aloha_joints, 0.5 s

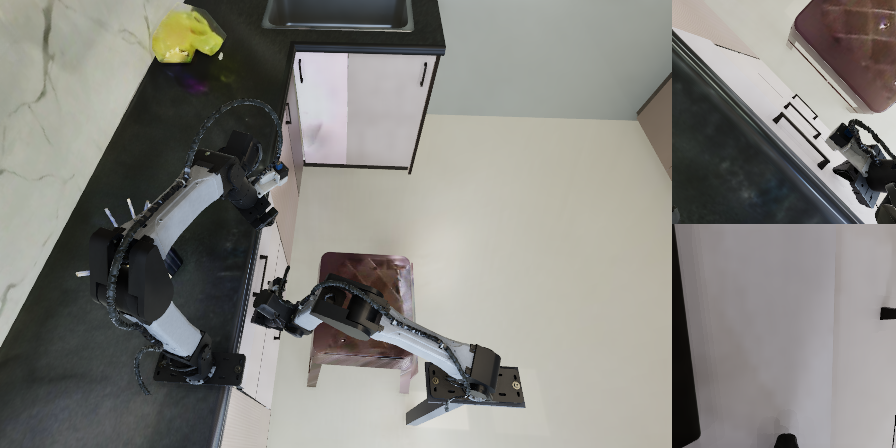R joints 71 167 99 24 0 77, 196 253 -185, 24 67 -70, -2 -72 -69, 0. L joints -16 93 80 -59 1 30, 347 209 166, 29 -10 -95, -70 -71 -14, 93. Camera -158 -16 907, 54 4 -84, 6 -100 -1
[-0.273, 1.627, 1.395, -1.028, 0.021, 0.521, 1.00, 1.235, 2.913, 1.723, 0.411, 0.004, 1.346, 0.00]

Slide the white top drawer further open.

[-0.318, 1.693, 1.408, -0.983, 0.011, 0.587, 1.00, 1.255, 2.959, 1.846, 0.388, 0.025, 1.364, 0.00]
